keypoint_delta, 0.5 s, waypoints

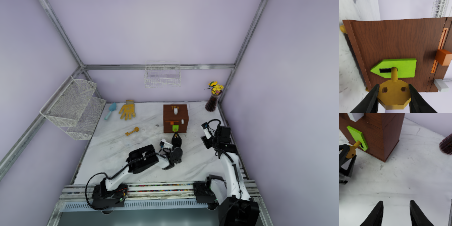R 234 733 391, -25 70 67, 87 -15 48, 39. L 48 817 447, -1 2 100, 4 -100 2, 42. Camera 904, 0 78 63, 100 0 0

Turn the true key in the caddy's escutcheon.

R500500500496501498504499502 L502503507495503499499490501
